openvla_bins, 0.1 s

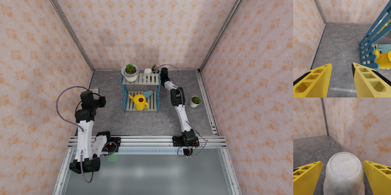R 22 -259 1189, -85 -41 33, 52 -75 40, 93. L -331 8 836, -7 -33 94, 99 -9 4, 44. Camera 985, -1 -50 -87

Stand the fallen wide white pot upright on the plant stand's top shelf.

126 127 129 128 127 129 255 128 128 128 128 128 128 119
